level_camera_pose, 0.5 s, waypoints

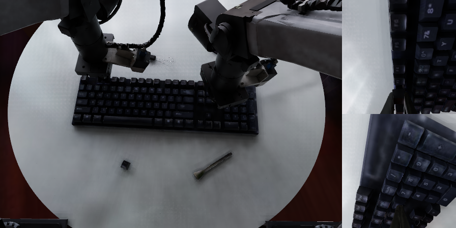R 107 508 241, 0 100 -1, 31 -1 -95, 0. L -158 502 306, -1 100 -1, -6 -1 -100, 15. Camera 549, 0 93 38, 100 0 0
R527627310500600499531499405000 L460625326499600499494499400015

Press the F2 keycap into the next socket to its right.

R527633311500600499530499405000 L460631325497600494493493400000
